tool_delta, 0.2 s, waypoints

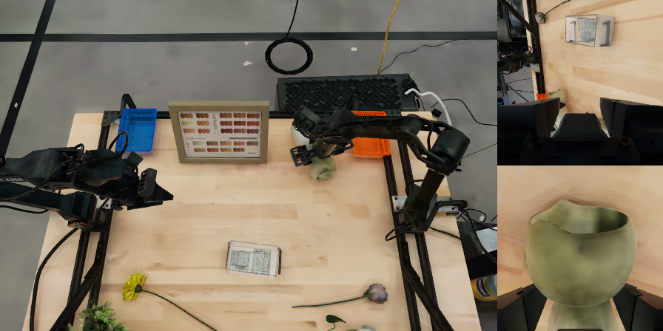R 197 1009 476, -3 99 15, -94 2 -33, 58. L -211 792 265, 75 66 -4, -66 75 3, 45. Camera 1047, -1 91 40, 100 1 0

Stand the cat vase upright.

R498500475498505503458 L500500500500500500501
